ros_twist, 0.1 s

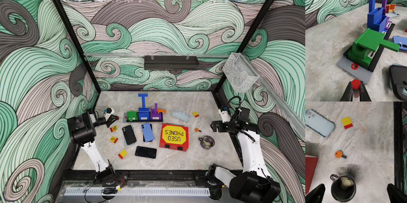R 266 -367 190, 52 2 -85, 6 -100 1, 93. L 397 332 63, 50 -78 -38, -84 -55 3, 12. Camera -120 60 894, 64 0 -77, 0 -100 1

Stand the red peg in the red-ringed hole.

right_twist: {linear: {x: 0.000, y: 0.000, z: 0.000}, angular: {x: 0.00, y: 0.00, z: 0.00}}
right_gripper: {position: 0.093}
left_twist: {linear: {x: 0.034, y: 0.014, z: -0.069}, angular: {x: -0.12, y: 0.09, z: -0.01}}
left_gripper: {position: 0.000}
